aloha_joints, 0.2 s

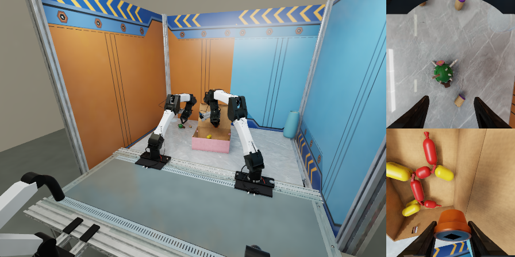R joints 45 130 131 -84 14 -55, 352 -3 154, 26 -9 -96, 95 18 24, 50. L joints -5 143 134 -72 -21 -96, 524 325 76, 19 34 -92, 98 3 21, 72. Camera -828 -270 634, 86 33 -39, 36 -93 0
[-0.082, 2.487, 2.347, -1.256, -0.367, -1.681, 0.77, 0.790, 2.266, 2.295, -1.473, 0.242, -0.964, 0.53]

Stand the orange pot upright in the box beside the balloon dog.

[-0.080, 2.494, 2.354, -1.315, -0.425, -1.688, 0.77, 0.792, 2.264, 2.269, -1.512, 0.256, -0.966, 0.07]
